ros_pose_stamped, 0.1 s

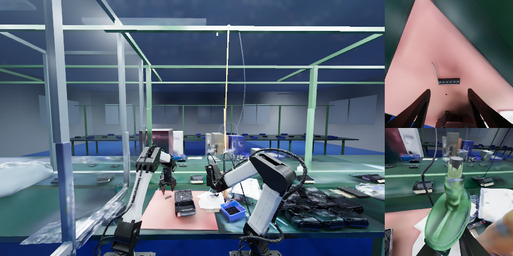R 347 -155 173, 93 -18 -32, -18 -98 5, 24. L 406 177 49, 2 1 -100, 61 -79 0, 66. Camera -417 4 562, 100 -1 -6, -1 -100 0
right_pose: {position: {x: 0.3475, y: -0.1552, z: 0.1731}, orientation: {x: 0.812, y: -0.057, z: 0.577, w: 0.072}}
right_gripper: {position: 0.0242}
left_pose: {position: {x: 0.4058, y: 0.1766, z: 0.0489}, orientation: {x: -0.947, y: -0.322, z: -0.011, w: 0.002}}
left_gripper: {position: 0.0656}

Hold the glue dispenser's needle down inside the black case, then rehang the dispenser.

right_pose: {position: {x: 0.3505, y: -0.1678, z: 0.1893}, orientation: {x: 0.790, y: -0.098, z: 0.601, w: 0.076}}
right_gripper: {position: 0.0000}
left_pose: {position: {x: 0.4042, y: 0.1766, z: 0.0346}, orientation: {x: -0.947, y: -0.322, z: -0.003, w: 0.005}}
left_gripper: {position: 0.0663}
